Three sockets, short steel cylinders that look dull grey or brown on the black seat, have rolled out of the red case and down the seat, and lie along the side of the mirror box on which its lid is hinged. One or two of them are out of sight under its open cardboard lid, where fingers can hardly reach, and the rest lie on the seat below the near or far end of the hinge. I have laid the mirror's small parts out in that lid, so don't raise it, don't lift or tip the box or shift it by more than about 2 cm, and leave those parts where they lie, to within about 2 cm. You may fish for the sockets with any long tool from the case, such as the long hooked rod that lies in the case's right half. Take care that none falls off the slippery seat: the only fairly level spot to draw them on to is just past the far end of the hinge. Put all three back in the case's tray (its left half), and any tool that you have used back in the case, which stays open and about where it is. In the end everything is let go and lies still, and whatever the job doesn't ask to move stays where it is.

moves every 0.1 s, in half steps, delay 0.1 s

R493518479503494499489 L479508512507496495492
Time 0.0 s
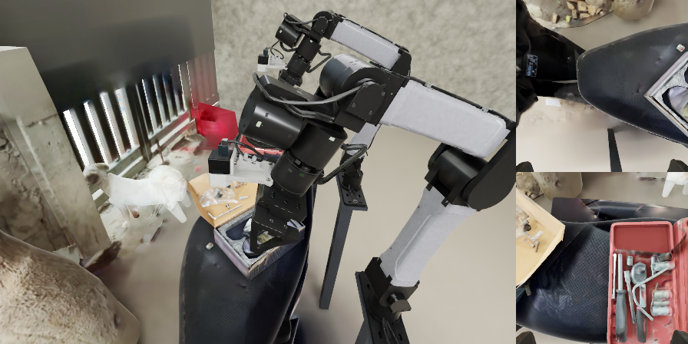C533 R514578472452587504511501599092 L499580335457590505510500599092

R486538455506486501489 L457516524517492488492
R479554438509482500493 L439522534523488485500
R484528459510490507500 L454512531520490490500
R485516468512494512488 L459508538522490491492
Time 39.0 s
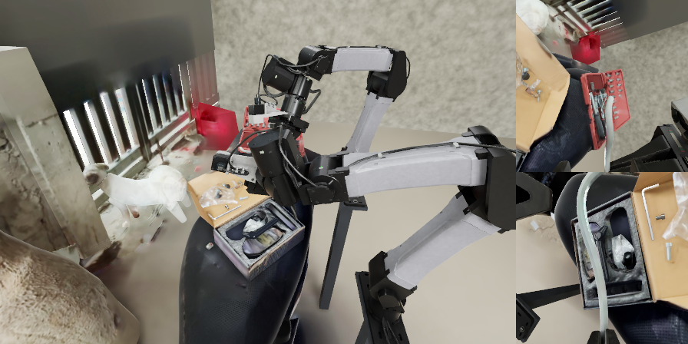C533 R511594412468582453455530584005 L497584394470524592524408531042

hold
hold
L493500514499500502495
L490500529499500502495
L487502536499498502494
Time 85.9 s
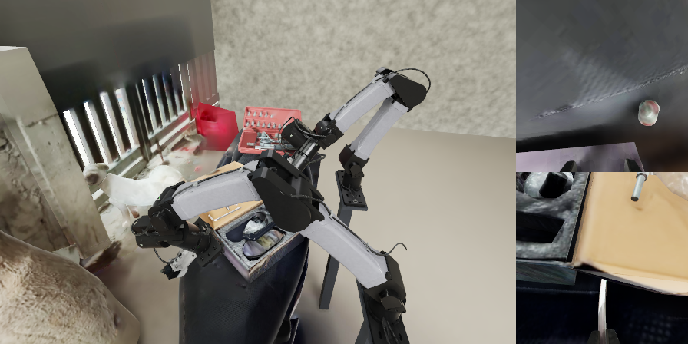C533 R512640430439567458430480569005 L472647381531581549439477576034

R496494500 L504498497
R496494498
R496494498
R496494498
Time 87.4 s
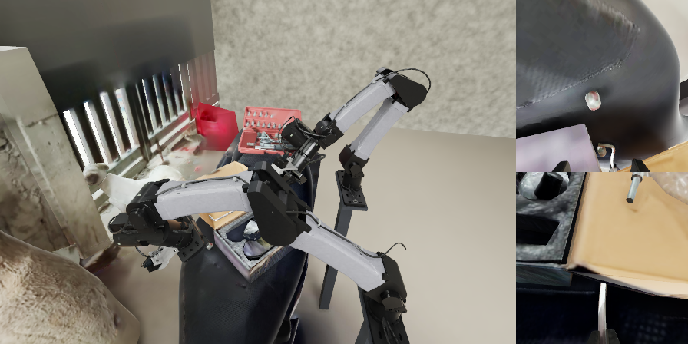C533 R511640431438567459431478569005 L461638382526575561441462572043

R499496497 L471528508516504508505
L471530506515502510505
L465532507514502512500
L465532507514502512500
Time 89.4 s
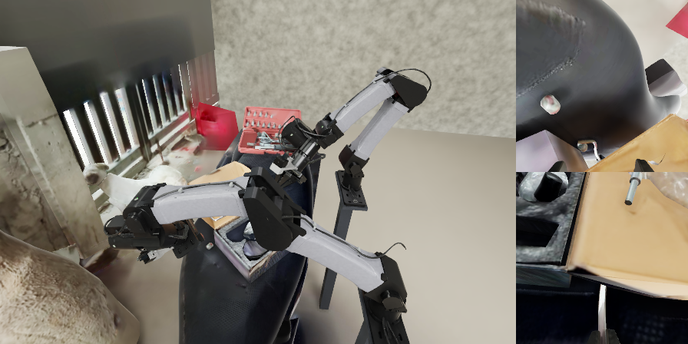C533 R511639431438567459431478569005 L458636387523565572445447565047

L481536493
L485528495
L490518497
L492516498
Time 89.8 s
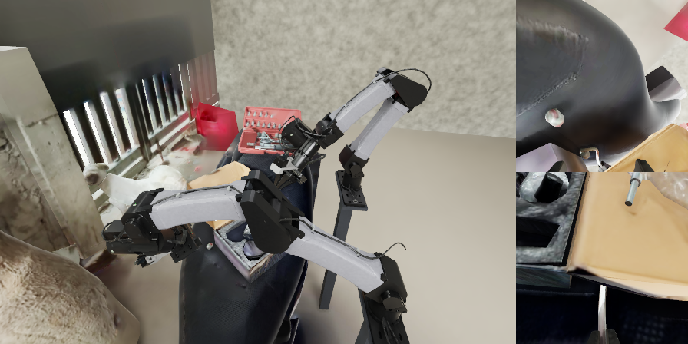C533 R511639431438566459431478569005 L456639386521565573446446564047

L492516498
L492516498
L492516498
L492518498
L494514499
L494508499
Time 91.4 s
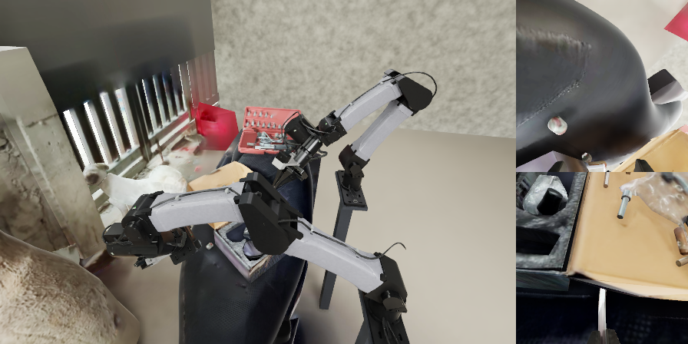C533 R512635431435563459432475569005 L455641387521565573446446564047

R534518517505504485496 L496502498
R533516519504504487496 L496502498
R534518517505504485496 L496502498
R534518517505504485496
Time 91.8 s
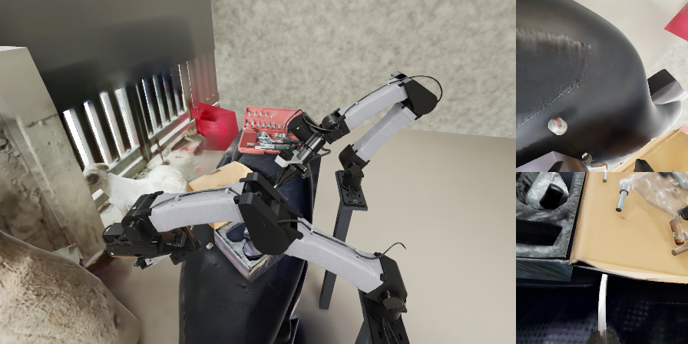C533 R514634433435564460433476570005 L455641386521565573447445564047

R535518515505504485496
R529518514504504487496
R527518513504502487496
R527518513504504487496
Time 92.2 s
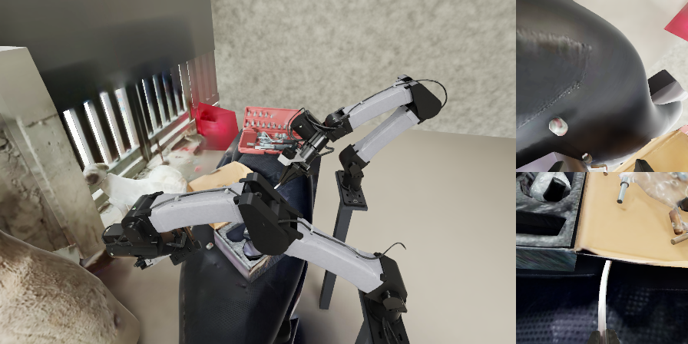C533 R517633434435565461434476571005 L455641386521565573446445564047

R527516513503502488496
R525514512505502489496
R522516511503502488496
R522518506503502488496
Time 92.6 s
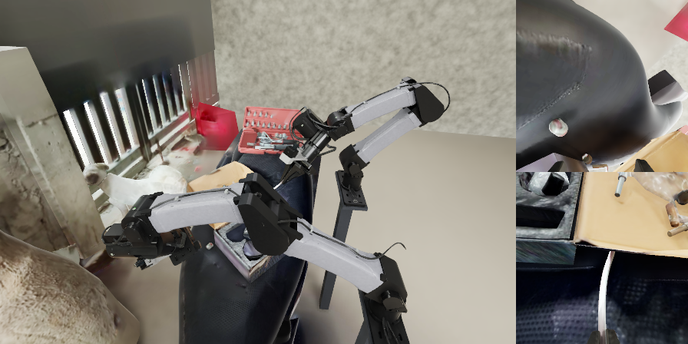C533 R518633435435566463435476572005 L455641386521565573447445564047

R517518506503502490496
R515516505503502490496
R515520505503502490496
R515520505503502488496
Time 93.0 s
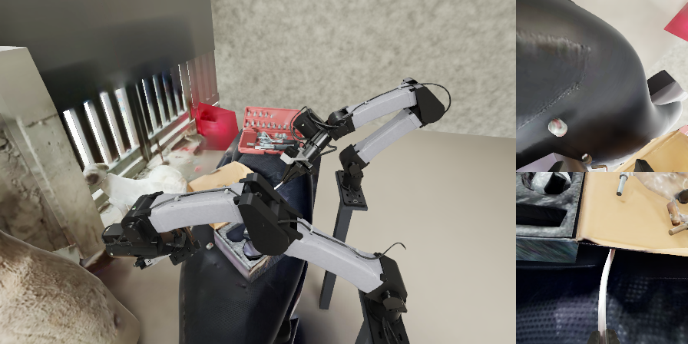C533 R519633435435566463435476572005 L455641386521565573447445564047

R514520507503502488496
R515520505503502488496
R514520507503502490496
R514520507503502490496
R514520507503502490496
R515520505503502490496
R515520505503502490496
R513518504503500490496
R513518506503500490496
R513516506503502490496
R512516503502500492496
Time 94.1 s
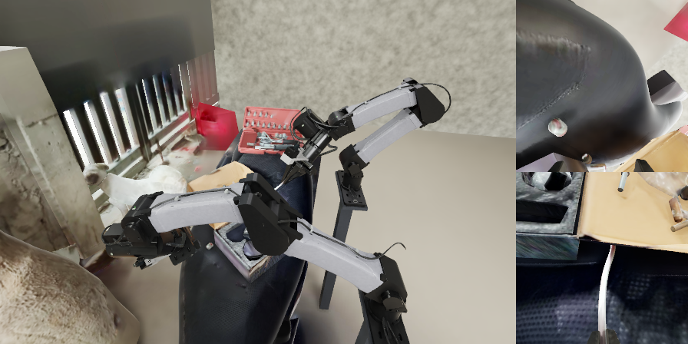C533 R519633436436567463434477572005 L455641386521565573447445564047

R510514503502500492496
R510514503502500492496
R510514503502500492496
R510514503502500492496
R510514503502500492496
R510514503502500492496
R510512503501500494496
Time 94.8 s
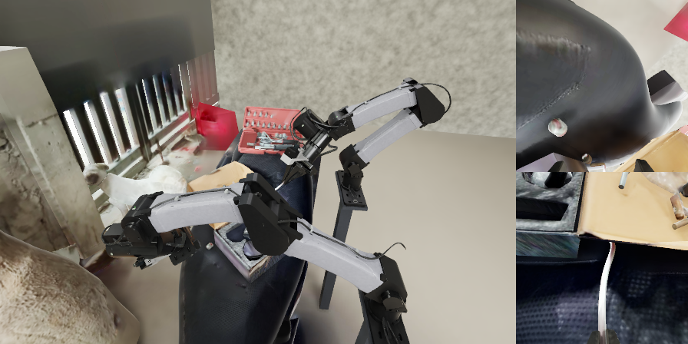C533 R519634436436568463434477572005 L455641386521565573447445564047

R505510503
R504506502
R502506501
R503504499
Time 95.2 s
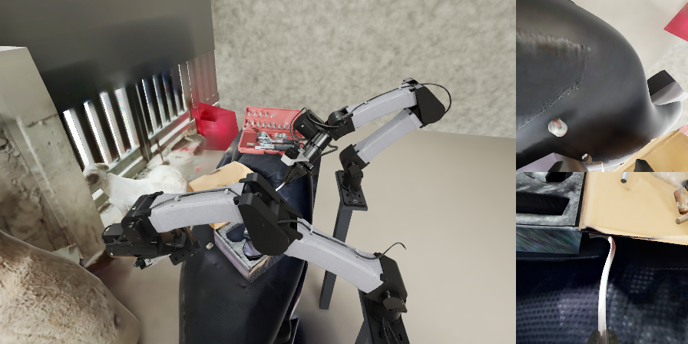C533 R520634436437569464434478572005 L455641386521565573447445564047

R497500505501504498496
R492496512501506498496
R484494514500508500496
R477494515500508500496
R471500504
R464500496498502504496
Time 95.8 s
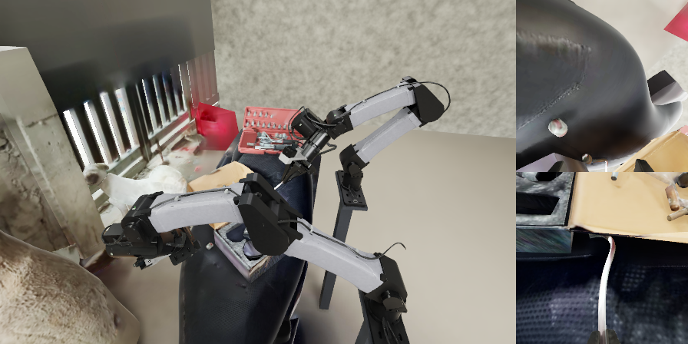C533 R519634437437570465435479573005 L455641386521565573447445565047

R461500490498500508496
R460502487498500508496
R462504486498498508496
R464504487498500508496
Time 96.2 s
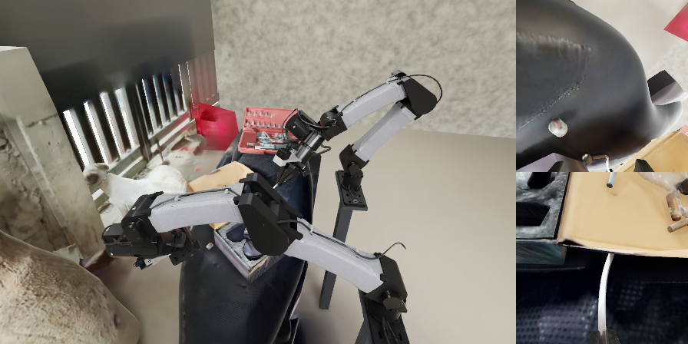C533 R515636436438569463434480572005 L455641386521565573447445565047

R466502488498500508496
R467502486498500508496
R464500487498500508496
R466500488498500508496
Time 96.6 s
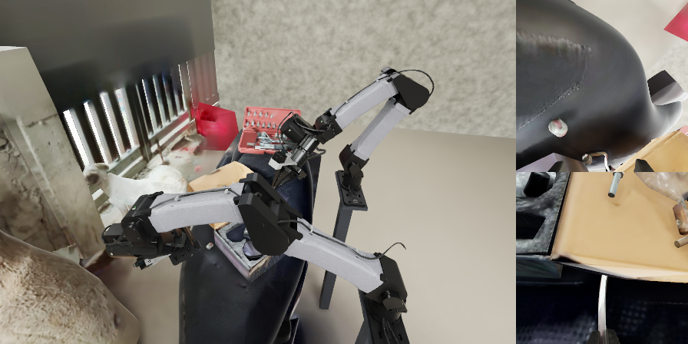C533 R511638434439568460432480571005 L455641386521565573447445565047

R471496490499502506496
R478494494501504507496
R484492497501504507496
R487494496501502507496
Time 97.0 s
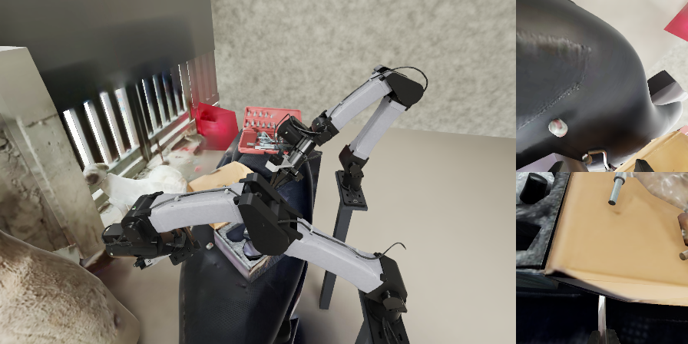C533 R509639432439568459431481570005 L455641386521565573447445565047

R492498494502500505496
R494502490503498504496
R497504487503496504496
R500506487504496502496
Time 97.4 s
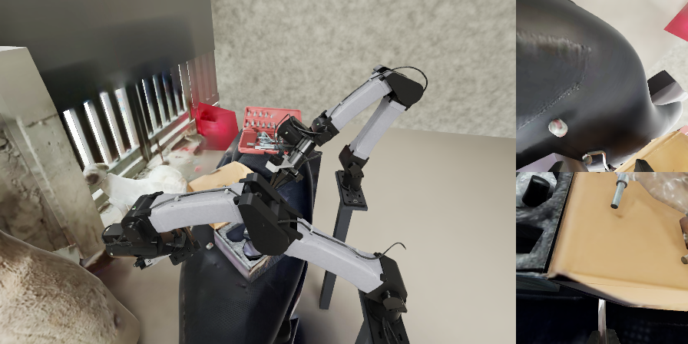C533 R509639432439568459431480569005 L455641386521565573447445565047

R500508487505496503496
R498506490505496503496
R497506496
R496504500
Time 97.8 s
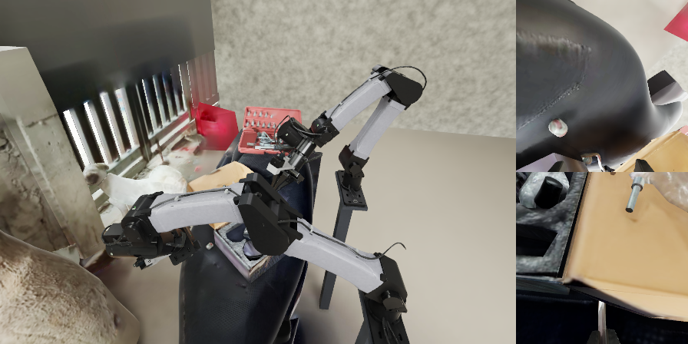C533 R509639430441568457429481567005 L455641386521565573447445565047

R496504500
R496504500
R496504500
R496504500
R496504500
R496502500
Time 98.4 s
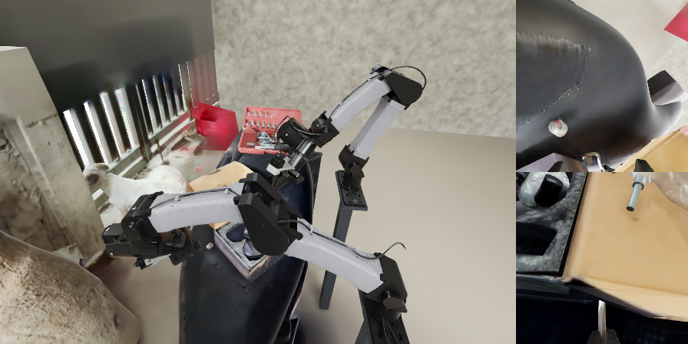C533 R509639430441569458429480567005 L455641386521565573447445565047

R496502500
hold
hold
hold
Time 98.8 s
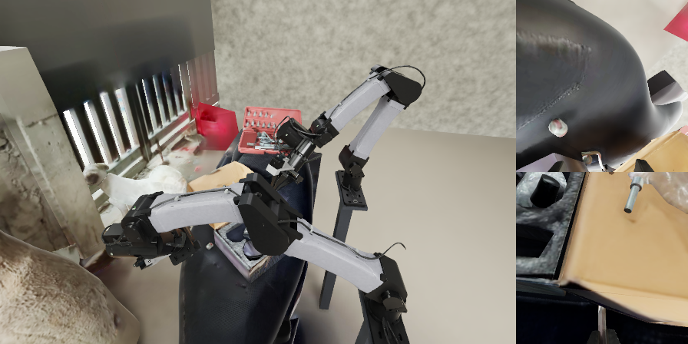C533 R509639430440569458429479567005 L455641386521565573447445565047

hold
hold
R503504499
R504504500
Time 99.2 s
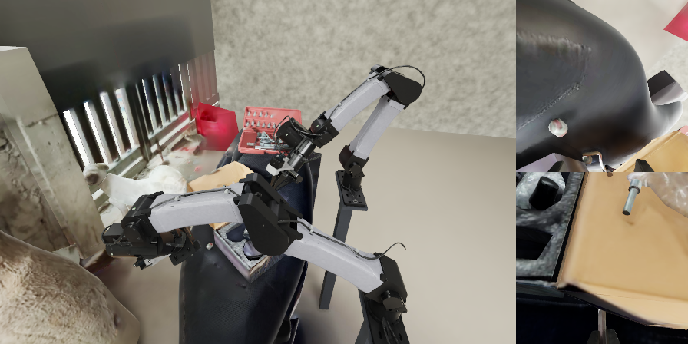C533 R508639430440568459429478567005 L455641386521565573447445565047

R504504500
R504506500
R504506500
R504506502
R506506501
R506506501
R506506501
R506506501
R513508504500502496496
R522510506499502493496
R524508510499504493496
R528504511499504493496
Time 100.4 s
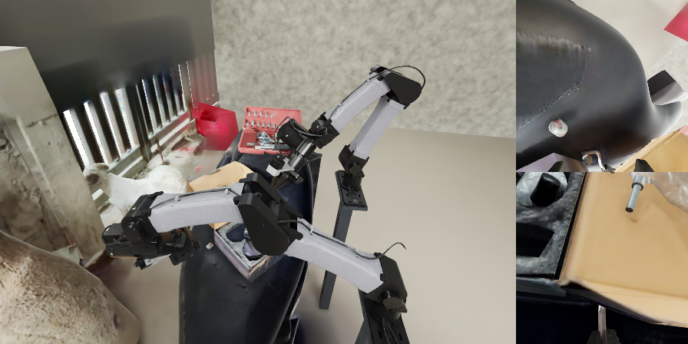C533 R509640430440568459429478567005 L455641386521565573447445565047

R530504511499504493496
R530506512500504491496
R531506515500504491496
R530506517500506491496
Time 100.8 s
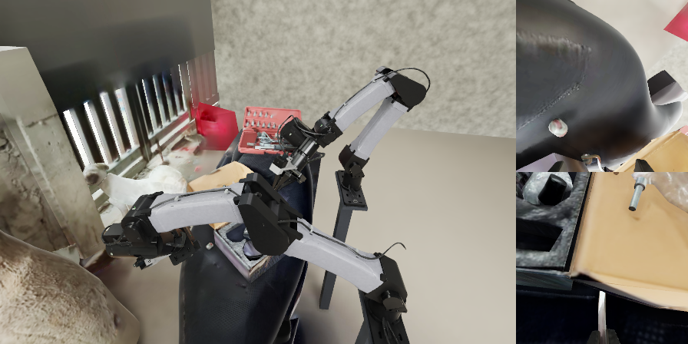C533 R511638430439568459429477567005 L455641386521565573447445565047

R532506516500506491496
R532506516500506491496
R532508516501506489496
R532508516501506489496
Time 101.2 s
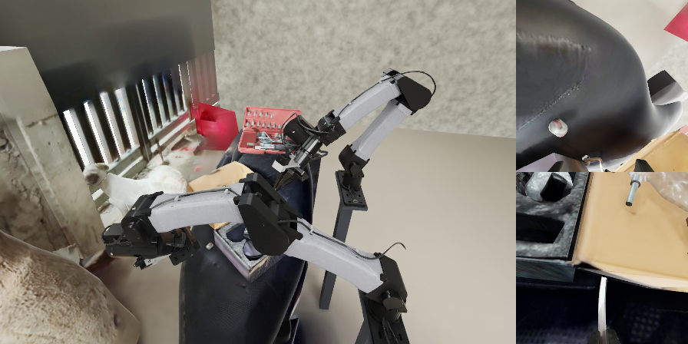C533 R513637432438567460431477568005 L455641386521565573447445565047

R534510517501506489496
R533510519501506489496
R533510519501506489496
R534512517501506489496
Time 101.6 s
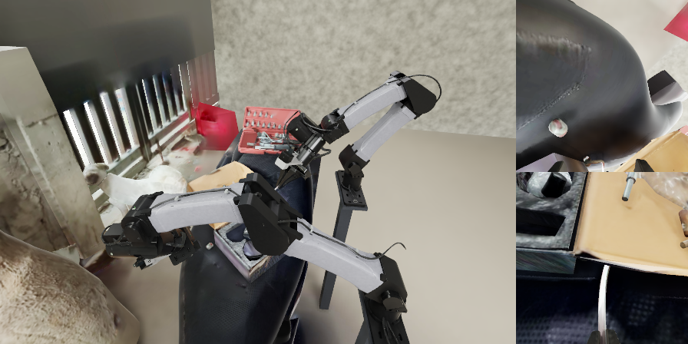C533 R515636433437567461432476569005 L455641386521565573447445565047

R533512514501504489496
R534512512502504487496
R532514511500504487496
R530514511499504488496
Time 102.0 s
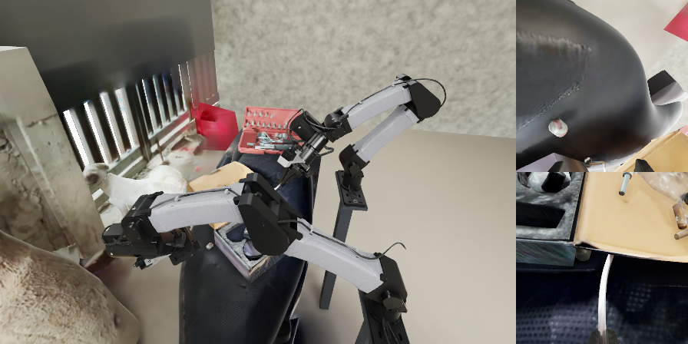C533 R517635434436567463433476570005 L455641386521565573447445565047

R528512511501504489496
R528510511500504491496
R527512509501504489496
R522514509498504490496
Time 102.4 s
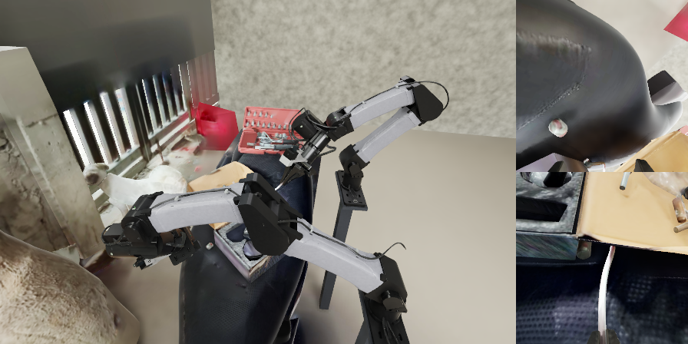C533 R518634435436568463434476571005 L455641386521565573447445565047

R520514505498504490496
R517514506498502490496
R518514504498502490496
R518514504498502490496
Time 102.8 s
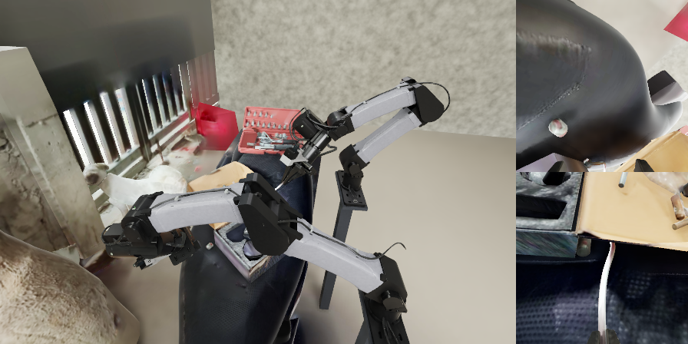C533 R519634436436568464434476571005 L455641386521565573447445565047

R519514503498502490496
R519514503498502490496
R519514503498502490496
R519514503498502490496
R519514503498502490496
R517514502498502490496
R515514501498502490496
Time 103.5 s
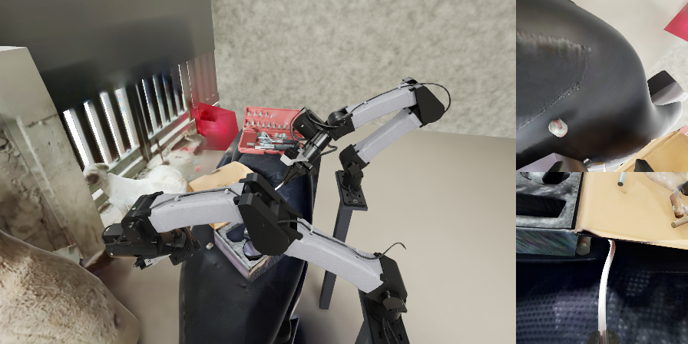C533 R519634436436568464434476571005 L455641386521565573447445565047

R513514500500500491496
R513514500500500491496
R513514500500500491496
R513514500498500490496
R513514500498500490496
R513514500500500491496
R512514499499500493496
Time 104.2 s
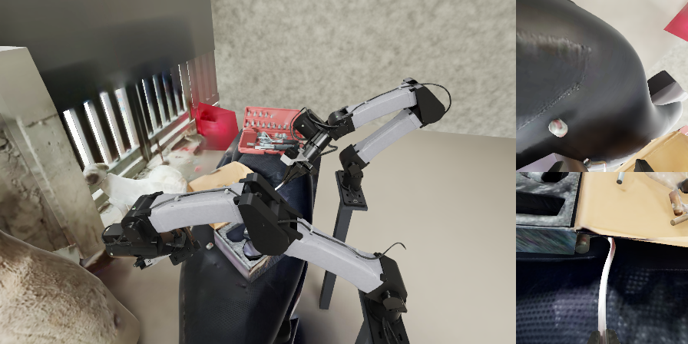C533 R519634436436568465435476572005 L455641386521565573447445565047

R512514499499500493496
R512514499499500493496
R512514499499500493496
R512514499499500493496
R512514499499500493496
R506508501499502493496
R500504504498504495496
R493500505
R486494506496504498496
R480492499
R476492495496500503496
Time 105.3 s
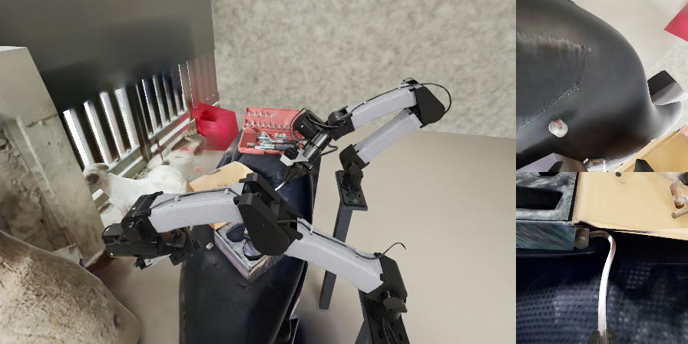C533 R520635437437569465435478573005 L455641386521565573447445565047

R470492492498498504496
R469492491
R473492491500498504496
R478492489
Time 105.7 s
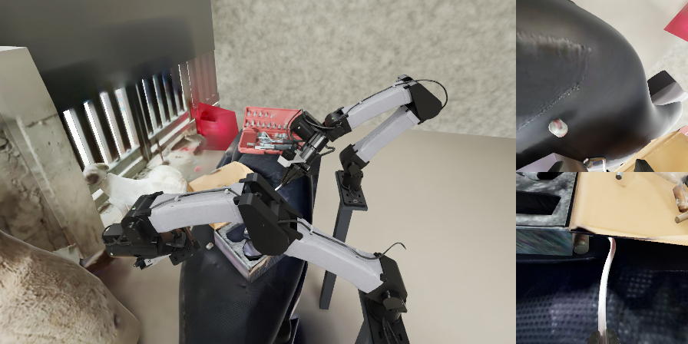C533 R518636436438569463434479572005 L455641386521565573447445565047

R485492490503496504496
R489492490
R493494488503494504496
R496496485501494503496
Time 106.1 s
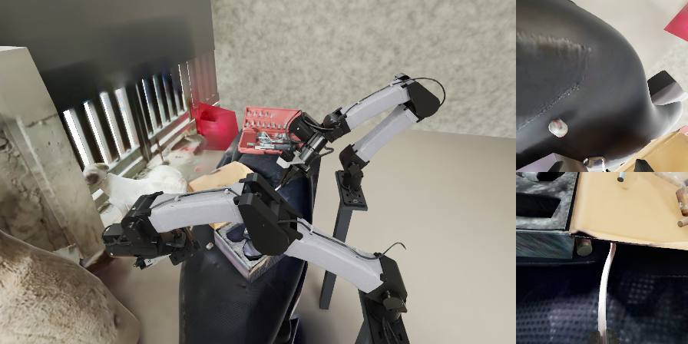C533 R517637436438569463434478572005 L455641386521565573447445565047

R497496487501494503496
R497496487499494502496
R497498487
R497498487
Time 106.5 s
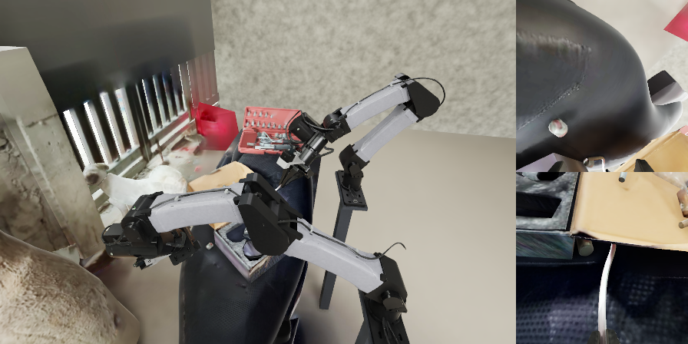C533 R517637435438569464433477571005 L455641386521565573447445565047

R497498487
R497496487
R497496487
R497496487
R497498487
R497498487
R497496487
R497496487
R497496487
R497496487
R499496488
R498496490
R498496490
R498496490
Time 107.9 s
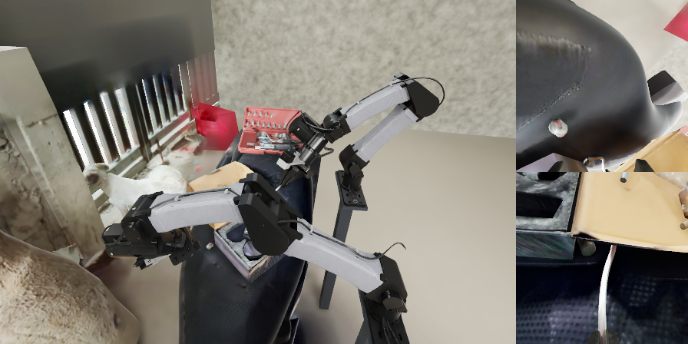C533 R517637435438569464433477571005 L455641386521565573447445565047

R498494490
R498494490
R498494490
R498494490
R498494490
R498494490
R497494492
R494492499
R492490503
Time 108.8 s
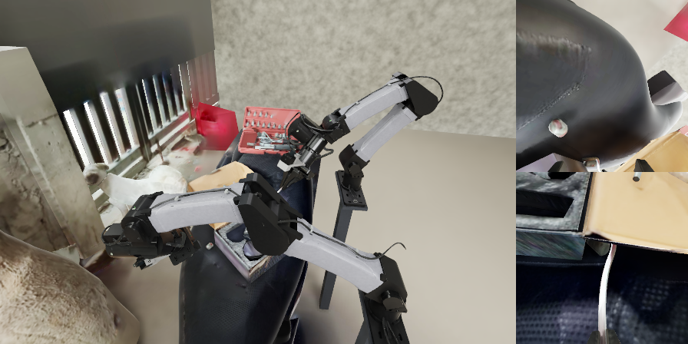C533 R518638433440570461431479569005 L455641386521565573447445565047

R492490503
R496492505
R501492507501502503496
R505492507
R507492508502504501496
R508492511
R508494511
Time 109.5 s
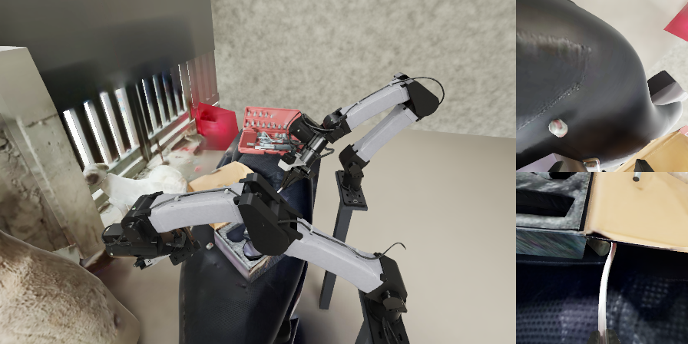C533 R518637434440570462431479569005 L455641386521565573447445565047

R510494512
R510494512499504502496
R510494512
R507492512501506503496
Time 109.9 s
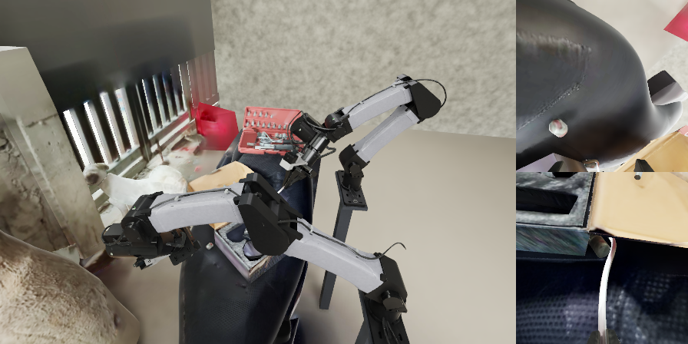C533 R520637434440571462431479570005 L455641386521565573447445565047

R507492512
R506492514501506503496
R502492514501506503496
R498494513
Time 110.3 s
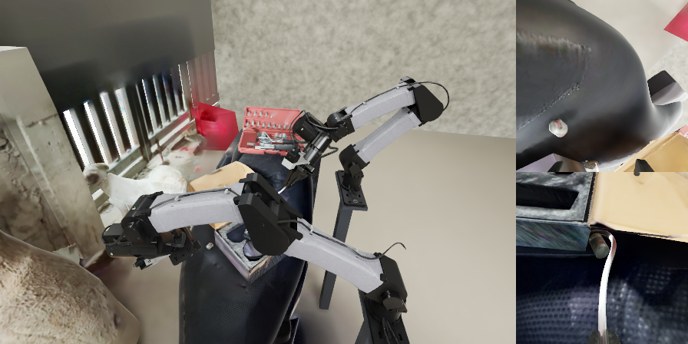C533 R521637434440571462432480570005 L455641386521565573447445565047

R497492512502504505496
R495492511502504505496
R495492511502504505496
R495492511502504505496
R495492511502504505496
R495492511502504505496
R495492511502504505496
R495492511502504505496
R495492511502504505496
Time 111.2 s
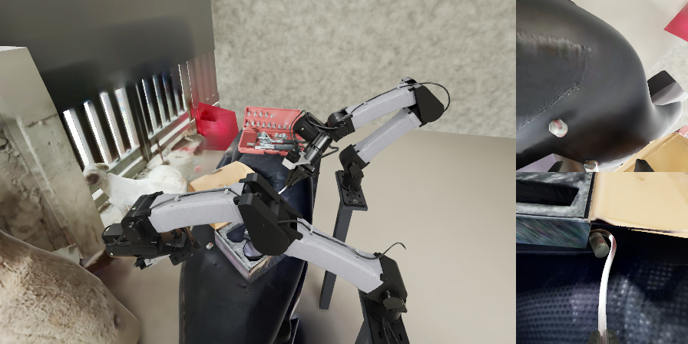C533 R522637435441571463432480571005 L455641386521565573447445565047

R494492508
R493494505
R494494504
R494494504
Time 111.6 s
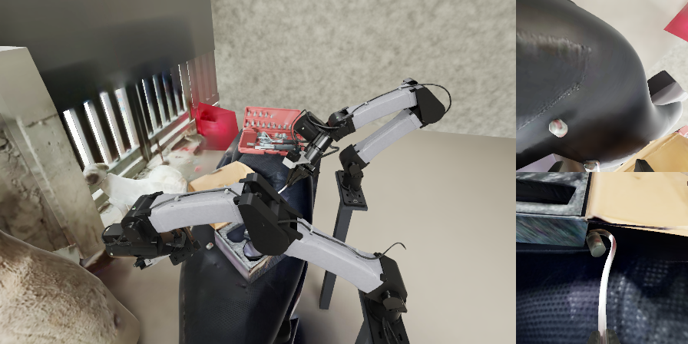C533 R522637435440571463433480571005 L455641386521565573447445565047

R494494504
R494494504
R491494505
R492494503
R494496504
R494496504
R494496504
R492494503
R492494503
R492494503
R487494503 L503504499487498498500
R481494502 L508506497474494498500
R477492502 L512508495462490497492
R470488503501502507496 L512502493456488499492
R468484511501504507496 L507486499456490503491
